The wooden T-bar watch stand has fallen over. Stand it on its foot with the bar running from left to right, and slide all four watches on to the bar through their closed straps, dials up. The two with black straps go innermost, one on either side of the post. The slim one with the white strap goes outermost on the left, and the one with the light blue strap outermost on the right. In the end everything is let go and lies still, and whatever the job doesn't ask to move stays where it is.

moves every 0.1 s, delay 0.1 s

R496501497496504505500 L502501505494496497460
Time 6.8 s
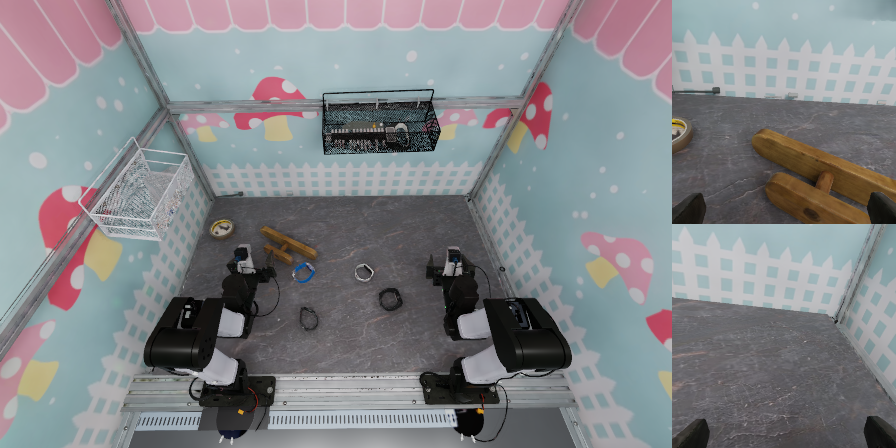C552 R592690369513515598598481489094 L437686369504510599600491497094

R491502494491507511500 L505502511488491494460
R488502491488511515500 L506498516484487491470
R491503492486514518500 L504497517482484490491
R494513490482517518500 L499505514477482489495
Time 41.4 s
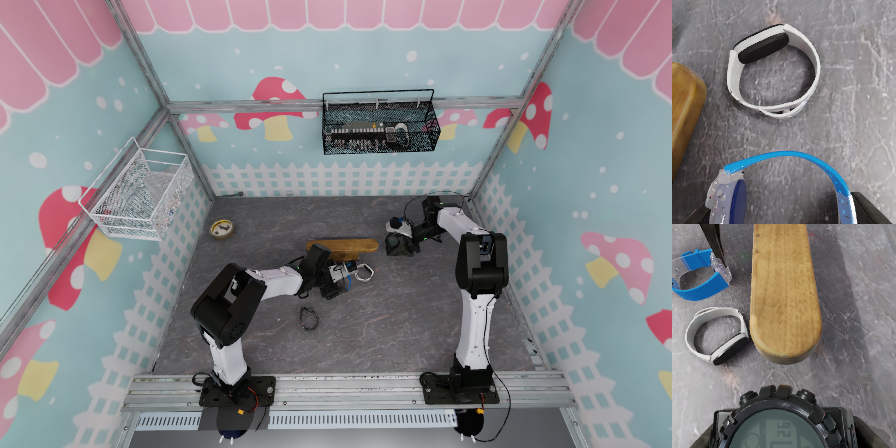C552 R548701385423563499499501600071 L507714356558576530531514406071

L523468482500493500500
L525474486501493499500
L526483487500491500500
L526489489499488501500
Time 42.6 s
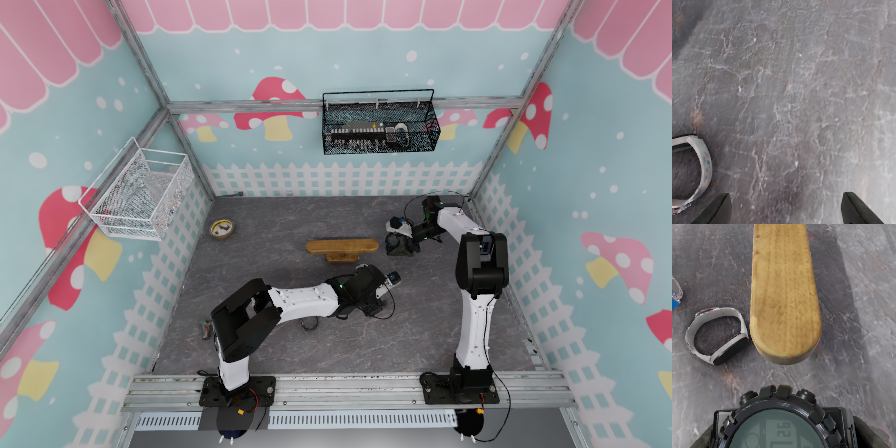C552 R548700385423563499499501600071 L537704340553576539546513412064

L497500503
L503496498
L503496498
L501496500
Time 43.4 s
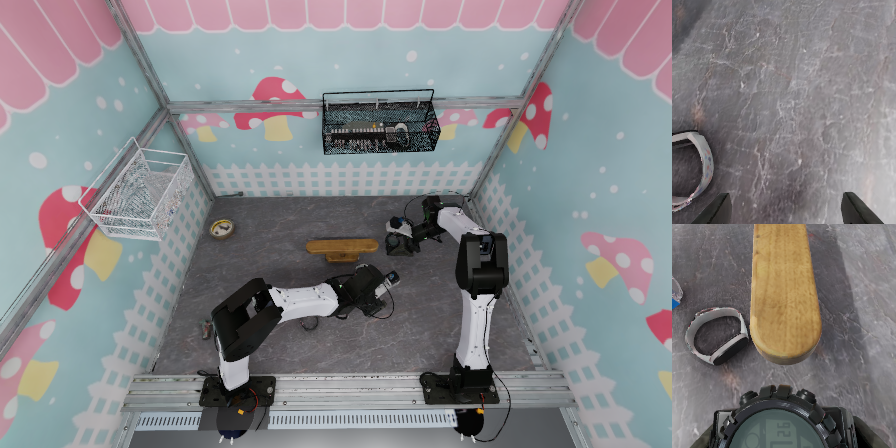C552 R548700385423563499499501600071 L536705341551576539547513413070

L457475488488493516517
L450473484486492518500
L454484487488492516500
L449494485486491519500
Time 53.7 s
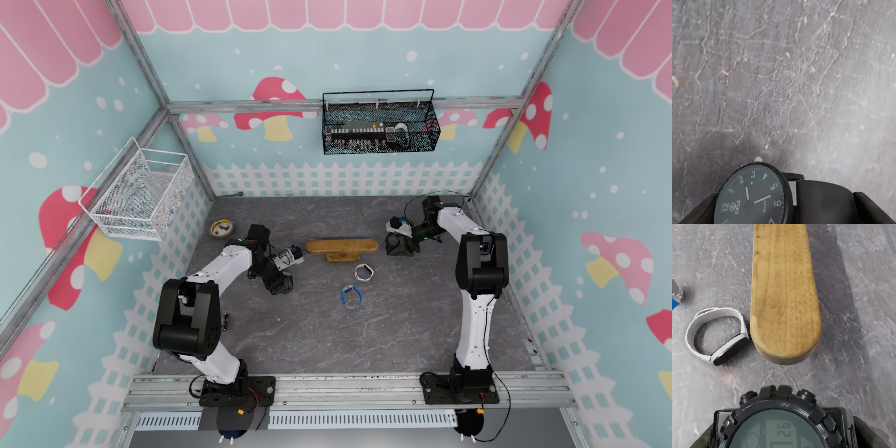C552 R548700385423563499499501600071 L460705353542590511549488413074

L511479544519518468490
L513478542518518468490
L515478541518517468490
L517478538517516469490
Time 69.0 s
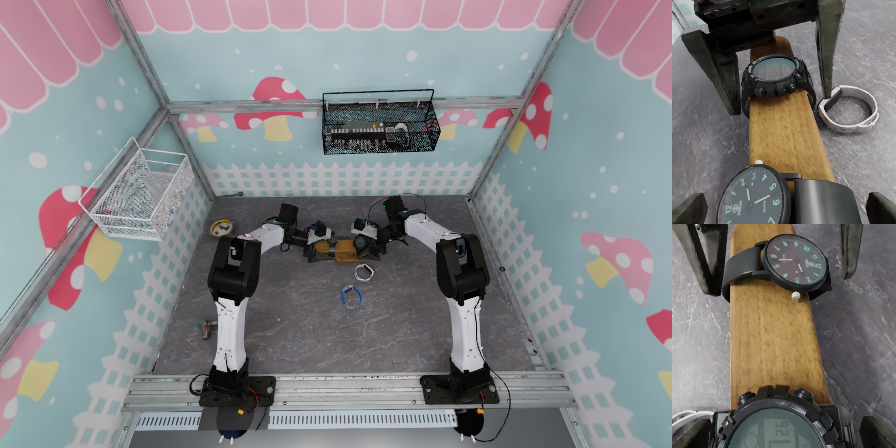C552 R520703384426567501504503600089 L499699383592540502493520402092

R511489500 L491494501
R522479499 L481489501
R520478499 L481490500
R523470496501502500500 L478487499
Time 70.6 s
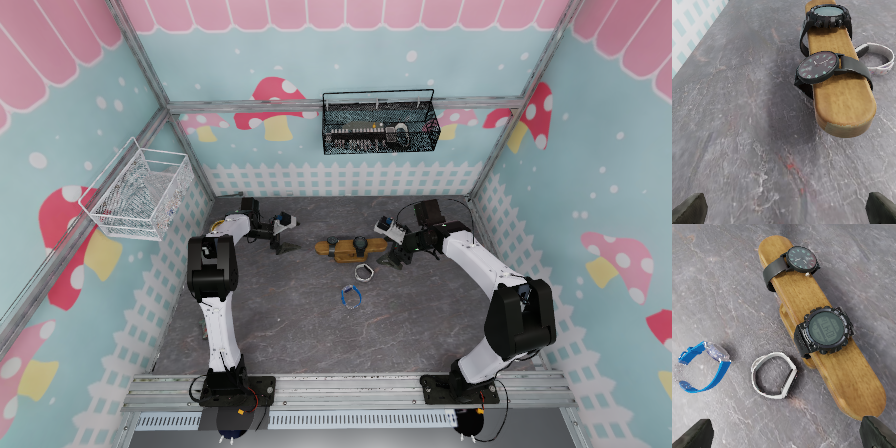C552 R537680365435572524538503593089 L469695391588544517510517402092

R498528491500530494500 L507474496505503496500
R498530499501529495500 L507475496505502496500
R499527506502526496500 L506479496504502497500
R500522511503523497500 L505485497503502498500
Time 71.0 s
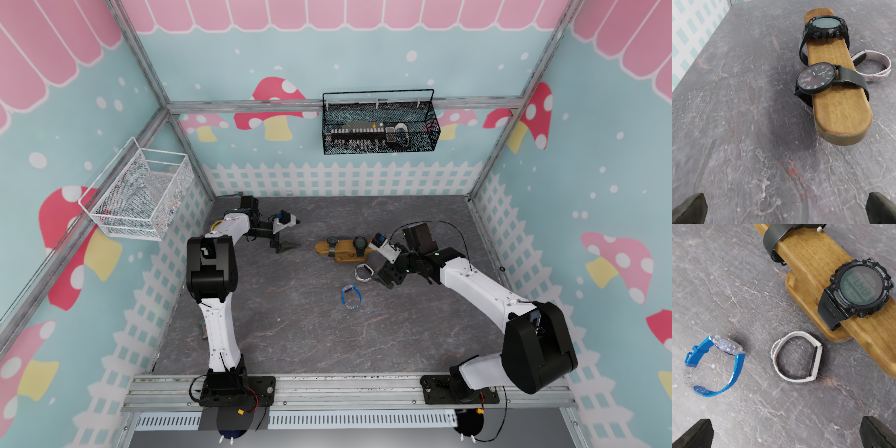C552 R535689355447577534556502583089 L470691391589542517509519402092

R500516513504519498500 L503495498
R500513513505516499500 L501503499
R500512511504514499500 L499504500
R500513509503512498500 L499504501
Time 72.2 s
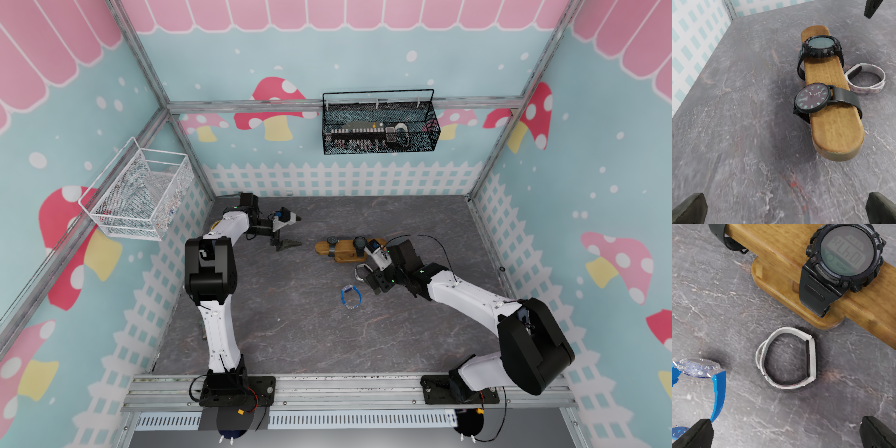C552 R533696356459578548575498566089 L471687390590540516508522403092

R502510505501503499500 L500504501
R502509504500503499500 L500504500
R501505503 L500504500
R500501502 L500503500
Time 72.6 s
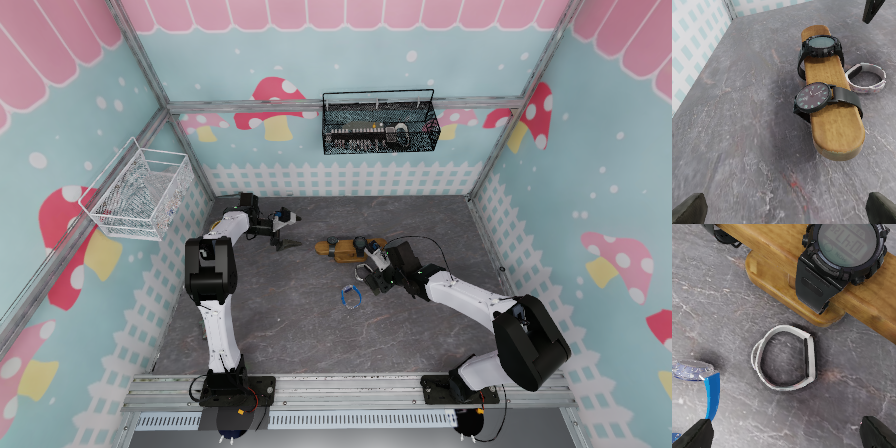C552 R533699357461578549576498565089 L471687390590540516508521403092

L500502500
hold
hold
hold
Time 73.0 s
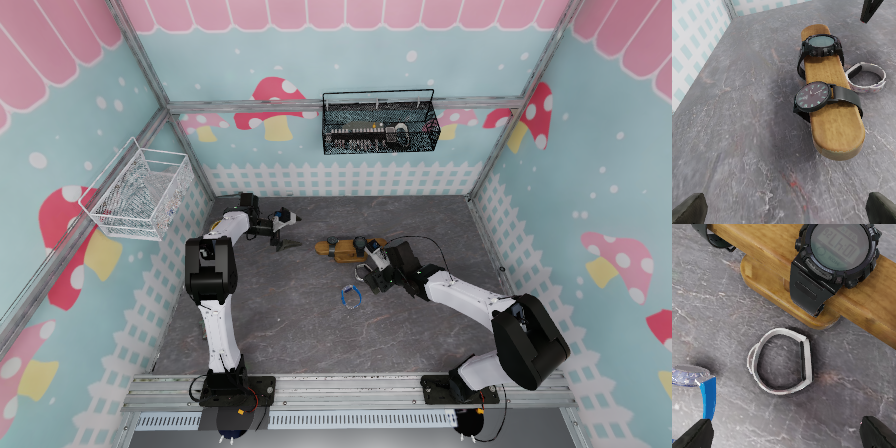C552 R533698358461578550577497564089 L471688390590540516508521403092

R495508503501499499500
R491515507
R487523513
R488524515502499500500
R490516515
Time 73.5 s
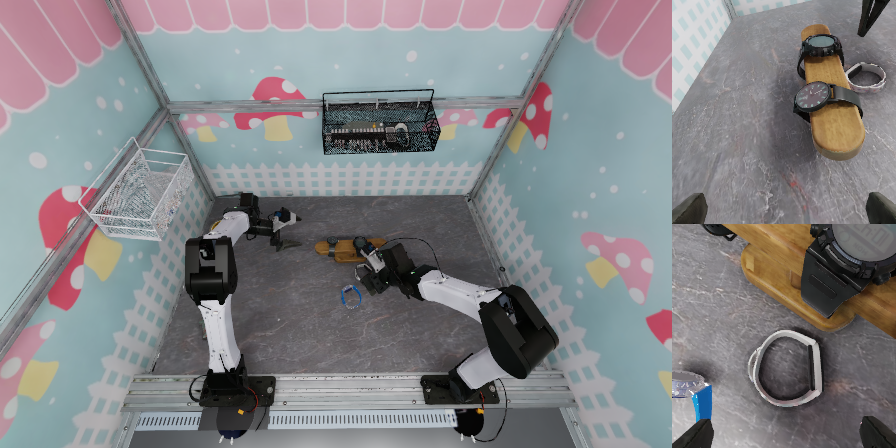C552 R530705359462579548576497565089 L471688390590540516508521403092

R490509515504499502500
R491506514503499502500
R491507513
R492505512
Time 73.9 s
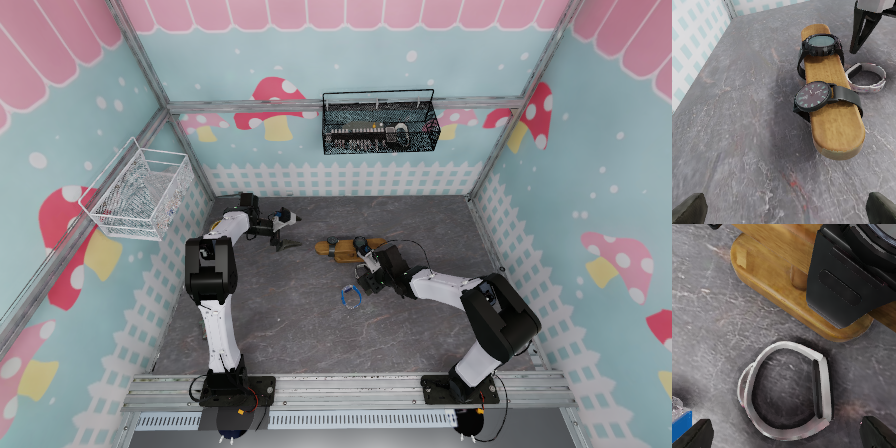C552 R529711362462579548576496565089 L471688390590540516508521403092

R492501512503500501500
R492496512504500501500
R492495512504500502500
R492496513504500502500
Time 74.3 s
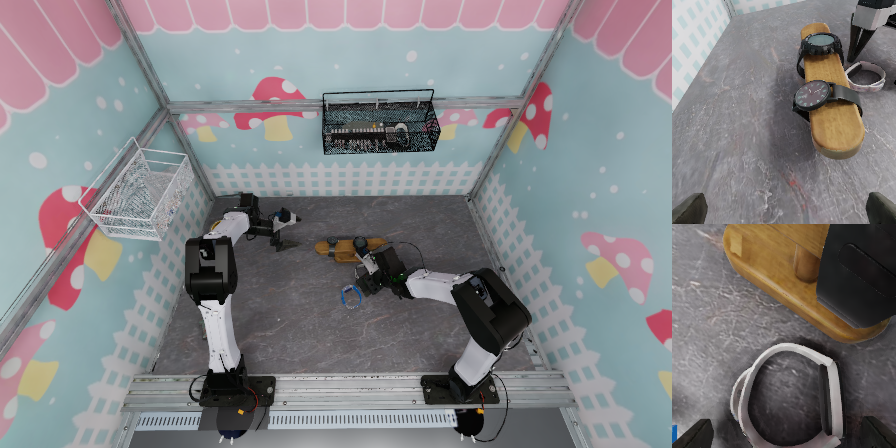C552 R528714363463579548576496565089 L471688390590540516508521403092

R492497513503500502500
R493497512503500501500
R493494511503500501500
R494493509
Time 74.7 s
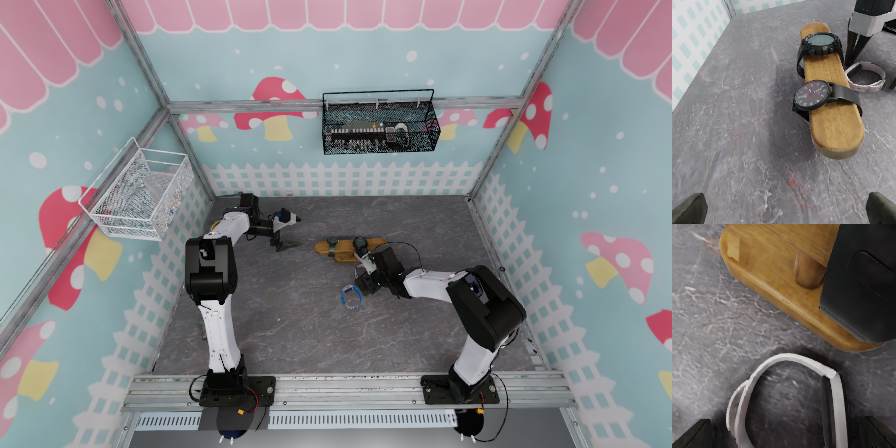C552 R527716364462579549576496565089 L471688390590540516508521403092

R495493508
R496494508
R496494508502500501485
R497494506502500501485
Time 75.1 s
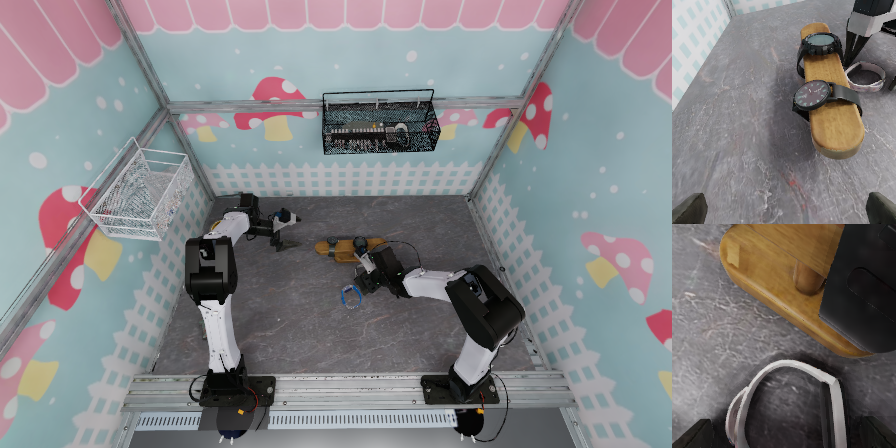C552 R526715365462578549576496565086 L471688390590540516508521403092

R498496504501499501492
R499498502
R500499501
hold
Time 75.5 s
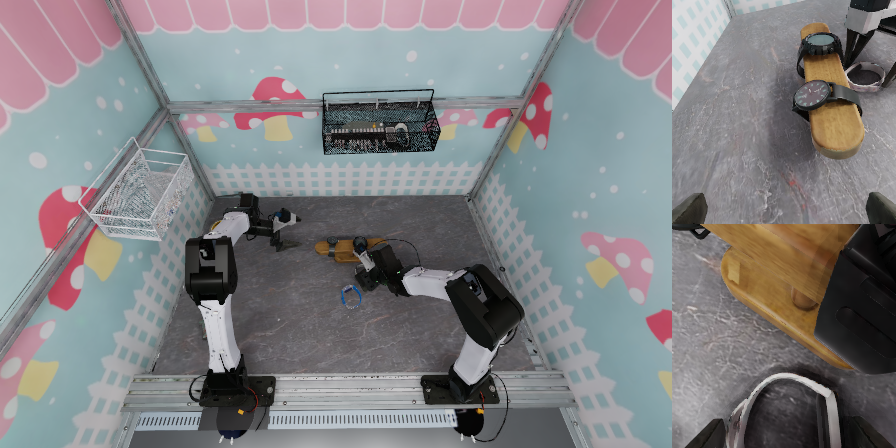C552 R525714366462577550576495565075 L471688390590540516508521403092

R501501499500500500477
R500501499500500500476
R500501499500500500487
R501501499500500500487
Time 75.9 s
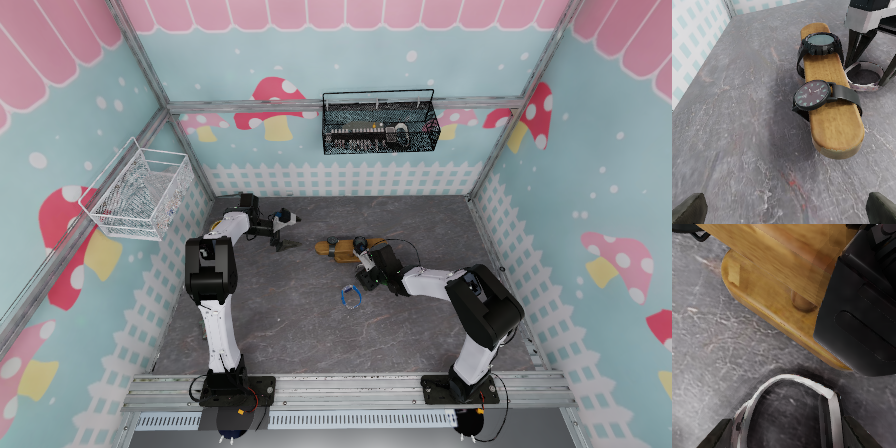C552 R525714366461577551576495565064 L471688390590540516508521403092

R501501499500500500488
hold
hold
R501501499
R501502498
R501502498
R501502498
R501501499
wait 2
R504490492
R508480485
R507469475499502500490
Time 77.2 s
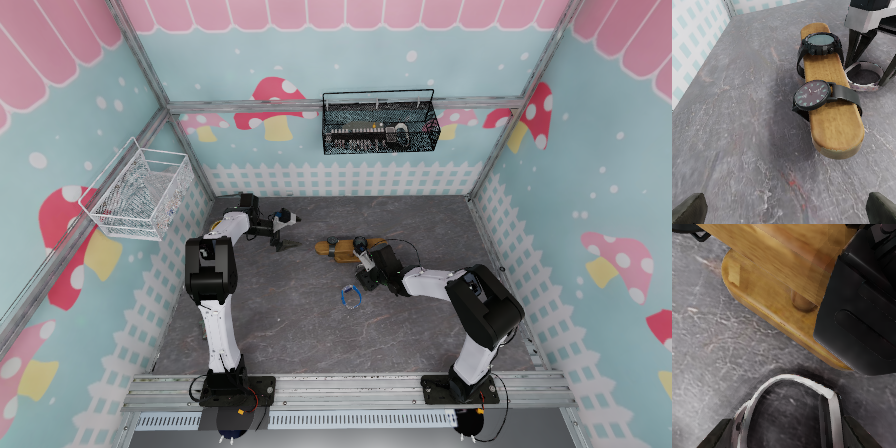C552 R526714366462577551576495565064 L471688390590540516508521402092

R503460470500505500490
R491456463500511500490
R485460455498516500490
R483470458497521499490
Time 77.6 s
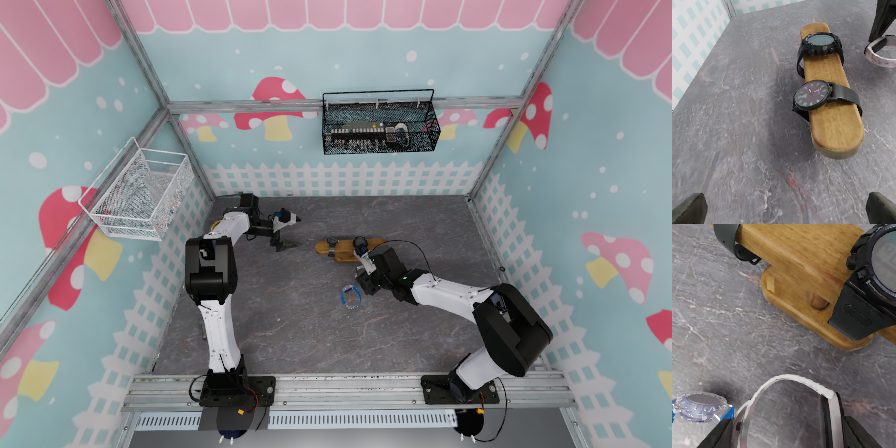C552 R523702356461576553577495564064 L471688390590540516508521402092

R485472467497524499490
R486472477499526500490
R484475481500528500490
R482482481501528500490
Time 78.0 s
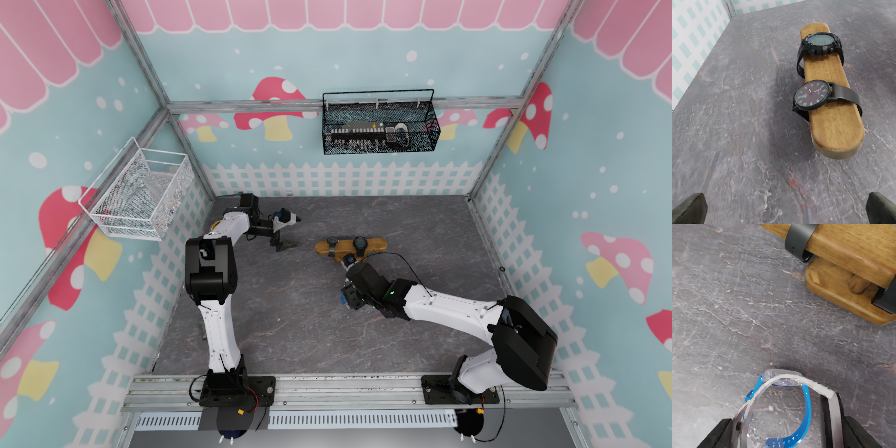C552 R513694343468577555585497553064 L471688390590540516508521402092

R483489483500527499490
R482496487501528498490
R479497491501528499490
R479498493502526499490
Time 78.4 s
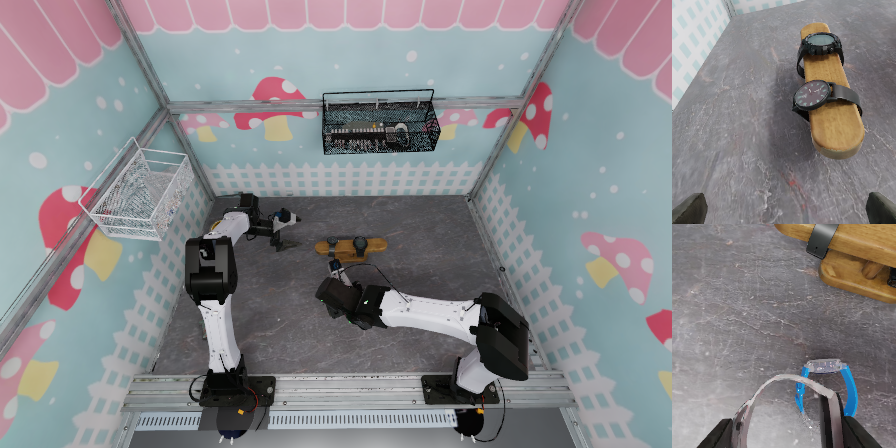C552 R502692335480578559593497536064 L471688390590540516508521402092

R479503495502525499490
R479507498503525499490
R476510500503524498490
R477515501503523498490
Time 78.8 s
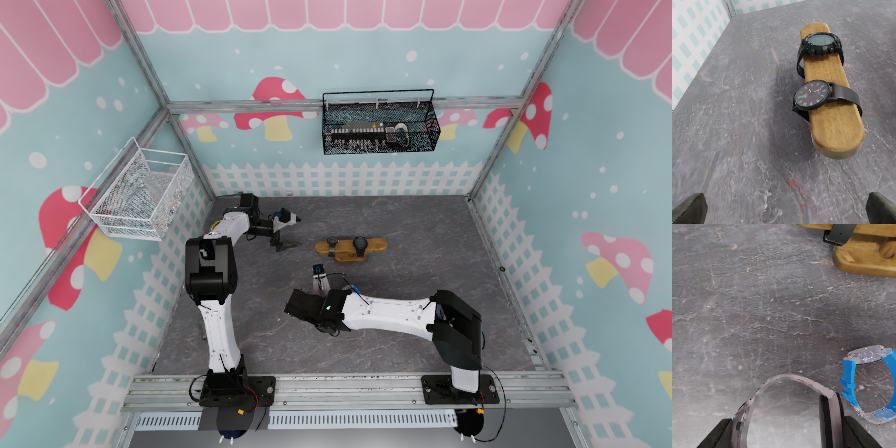C552 R490695333491578562599498517064 L471688390590540516508521402092

R478516502504521497490
R482515504504520497490
R494508504504515496490
R501508503504512496490
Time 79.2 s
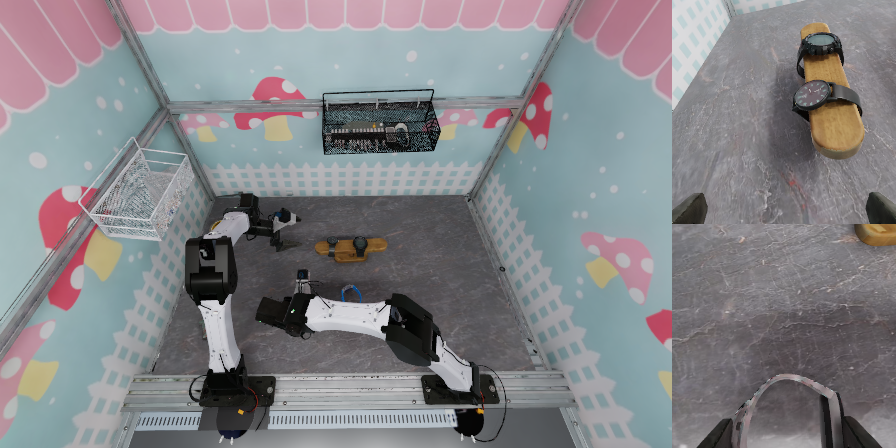C552 R477703333501579562600500499064 L471688390590540516508521402092

R505508503504509495490
R501509504504508496490
R501509503504506496490
R505508502504504496490
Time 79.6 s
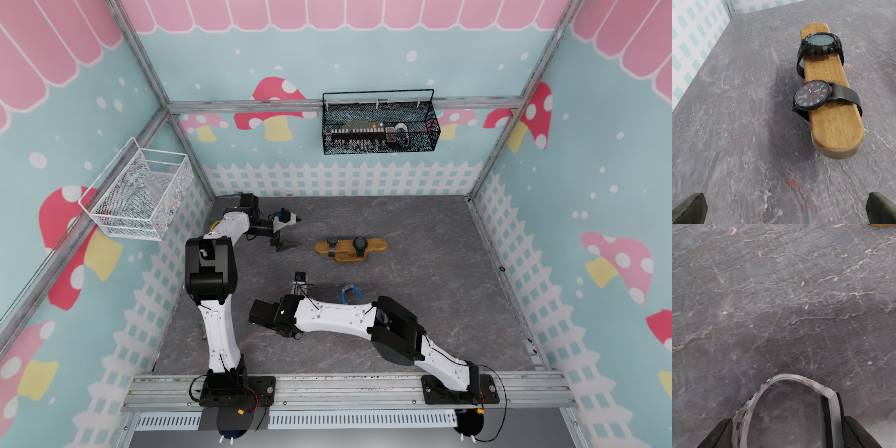C552 R475707334506579562600500492064 L471688390590540516508521402092

R506504501504503496490
R507504502504502496490
R508507501504502495490
R508507501504502495490
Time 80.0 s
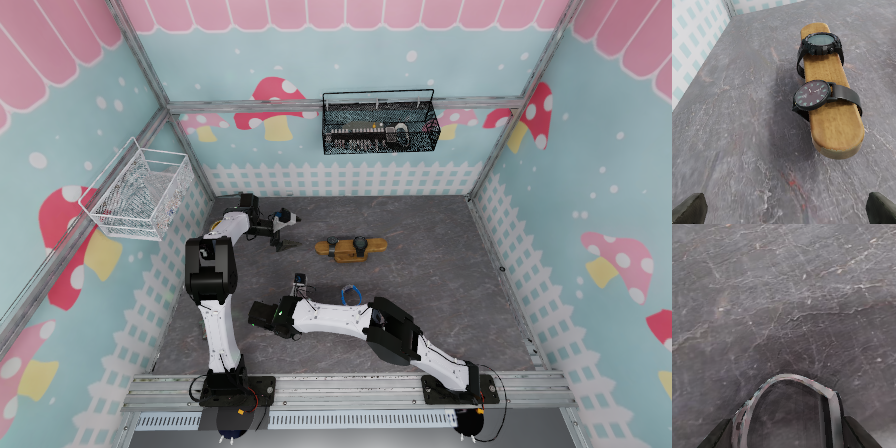C552 R475709334506579561599500490064 L471688390590540516508521402092

R509509501504502495490
R509510501504501495490
R509509501504501495490
R508505502504501495490
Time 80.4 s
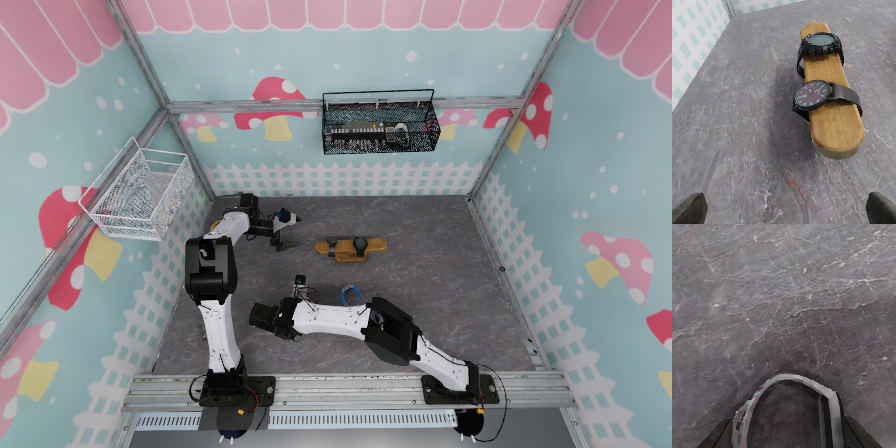C552 R475712333507579561599500490064 L471688390590540516508521402092

R507502502504501495490
R507501502504501495490
R508501502504501494490
R508501502504501495523
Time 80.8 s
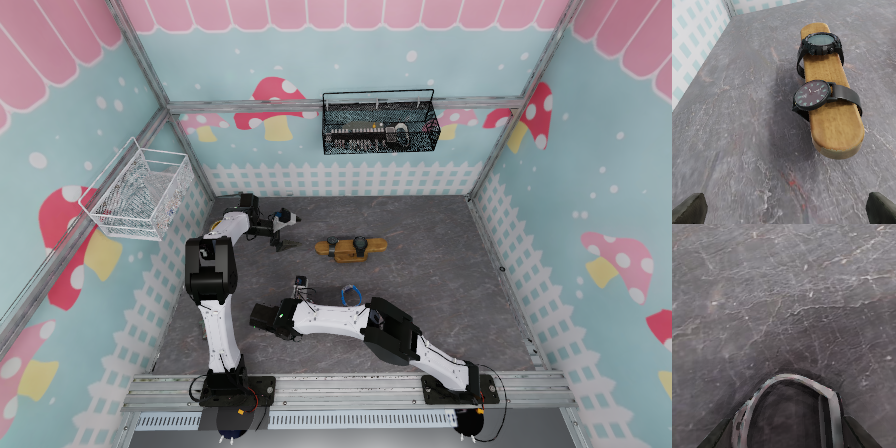C552 R475712333507578562599500490064 L471688390590540516508521402092

R507500501503501495523
R505498501502501497517
R504498500
R501498500
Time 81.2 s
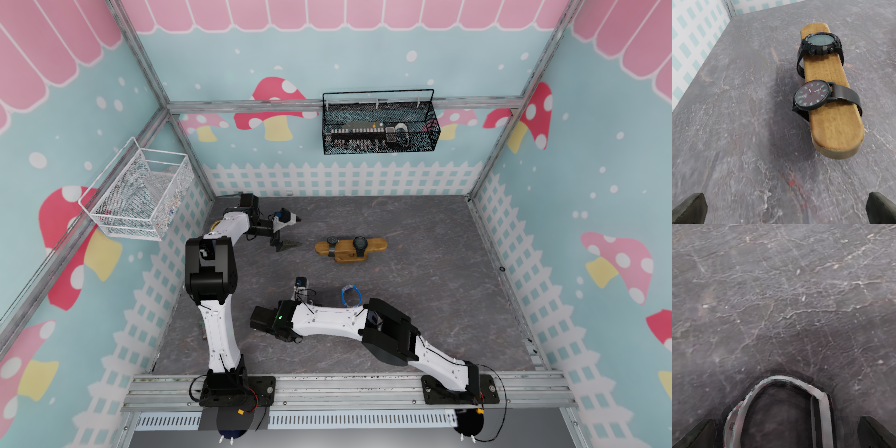C552 R477713334510576564599496489086 L471688390590540516508521402092

R499498500
R498498500
R498499500
hold
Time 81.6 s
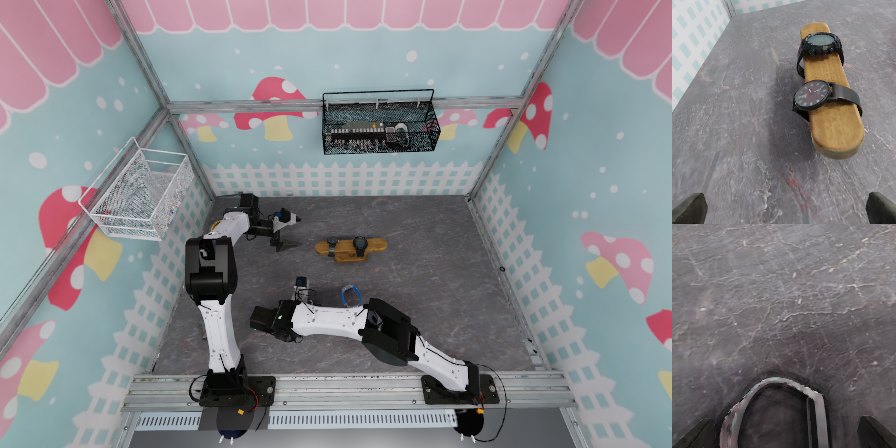C552 R477712334510576564599496489086 L471688390590540516508521402092

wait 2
R498491493 L491498489504496498500
R497480487 L482496477509493496500
R498482487 L483491479509494496500
R501478485499500500507 L476473488518492496500
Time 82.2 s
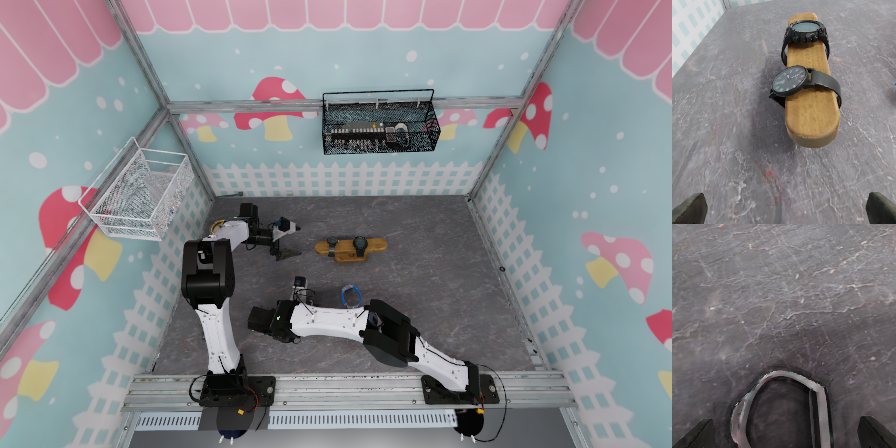C552 R475710332509576565599497489086 L469694383590540517511517402092

R506475485498500499507 L472466493524492495500
R505474489 L476474488519493495500
R512476495492497500500 L471474489520493495500
R521480501487495500500 L468475492522493496500
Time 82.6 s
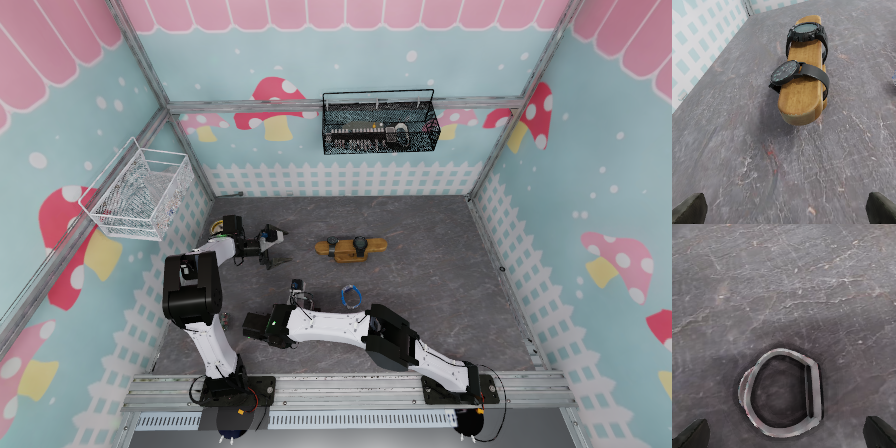C552 R475706328510576564599495490093 L461690377588535531521529407092

R522482503486494501500 L472478491519495497500
R524482508483492502500 L468476494521494498500
R523486509481490502500 L465475496523495498500
R519491505482490502500 L470479495521496499500
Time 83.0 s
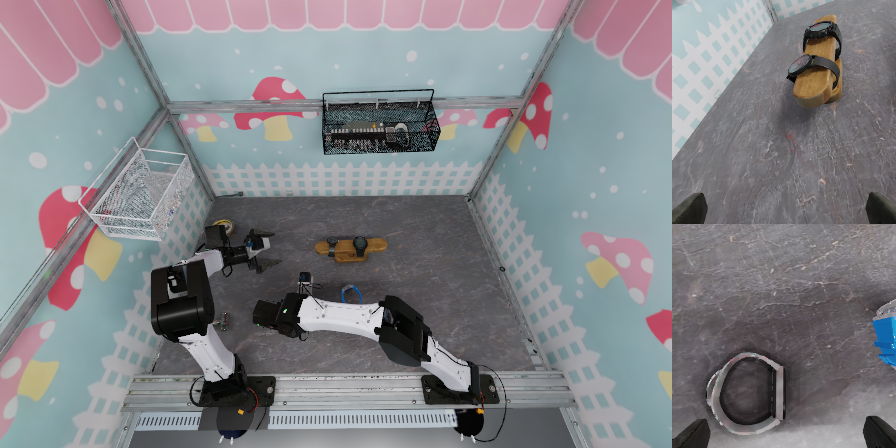C552 R483703330511583555599491494093 L451688374586528543530540414092

R519491504481489502500 L465479499522496500500
R520492503480487503500 L464479502523496502500
R518491501482488503500 L468480502521497502500
R522489504480487503500 L479483501516498502500
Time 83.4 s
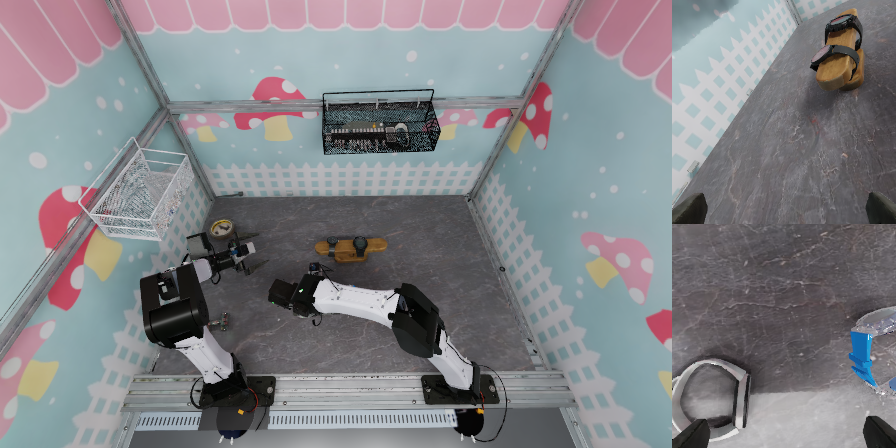C552 R491703334510591540599488503093 L440686373582521554538552423092

R524489505477486503500 L493487500512501502500
R531490504474484502500 L499490499508502501500
R535490504473484502500 L500490499506502501500
R524489497479486503500 L500491499505502501500
